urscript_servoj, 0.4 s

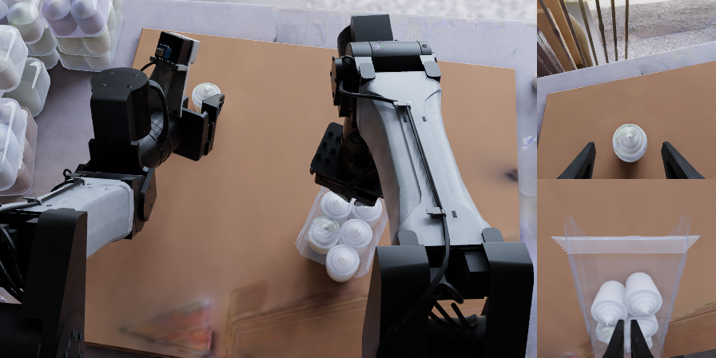R joints 8 119 99 -71 0 26, 391 -95 84, -2 0 -100, -31 -95 1, 8. L joints 2 113 56 28 17 8, 515 115 79, 84 -27 -46, -30 -96 2, 62. Camera 54 -27 806, 43 5 -90, 11 -99 0
servoj([0.1433, 2.0740, 1.7332, -1.2466, 0.0027, 0.4484]) # right
rq_move(234) # right
servoj([0.0299, 1.9717, 0.9807, 0.4843, 0.2965, 0.1380]) # left
rq_move(89) # left

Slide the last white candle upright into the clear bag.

rq_move(255) # right
servoj([0.0219, 2.0344, 1.0076, 0.4884, 0.2844, 0.1420]) # left
rq_move(91) # left
